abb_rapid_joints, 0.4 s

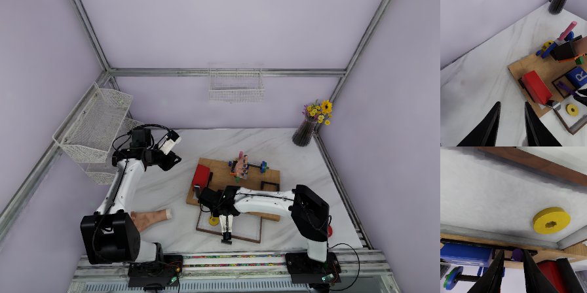R joints 66 112 81 -51 19 -117, 206 33 55, 33 -2 -94, -3 100 -3, 27. L joints 5 83 73 -45 31 37, 370 243 218, 52 -49 -70, -68 -74 1, 38. Camera -119 71 883, 63 -2 -77, -2 -100 1
T_ROB_R: MoveAbsJ [66.4,111.7,80.6,-50.6,18.9,-117.1], vmax, fine, tool0;
T_ROB_R: g_MoveTo 27.1;
T_ROB_L: MoveAbsJ [4.6,83.0,72.5,-44.7,31.3,36.7], vmax, fine, tool0;
T_ROB_L: g_MoveTo 37.9;

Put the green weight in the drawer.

T_ROB_R: MoveAbsJ [66.0,92.0,76.4,-65.3,13.8,-100.3], vmax, fine, tool0;
T_ROB_R: g_MoveTo 32.2;
T_ROB_L: g_MoveTo 36.9;
